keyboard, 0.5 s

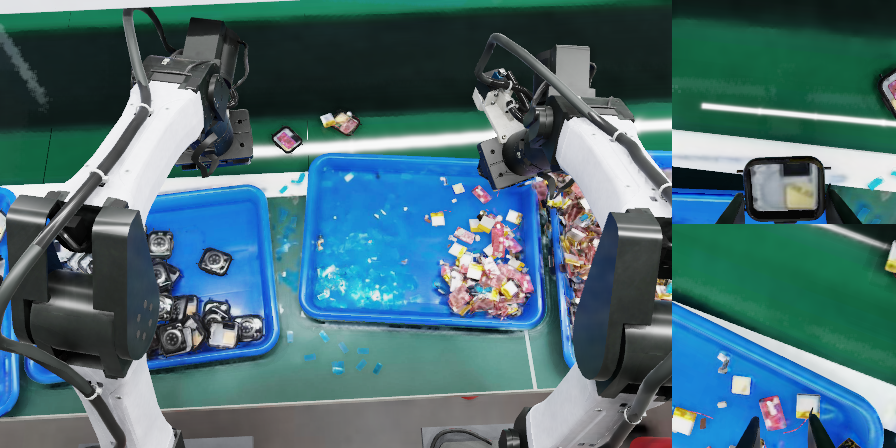R 207 763 405, -20 93 32, 92 6 39, 25. L -178 751 417, -7 97 22, 99 4 14, 43. Camera 828, -2 92 38, 100 2 0

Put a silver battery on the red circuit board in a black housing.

R> d13 f33 s5 k3 e3 l2 L> d17 f11 w39 e29 j3 x10
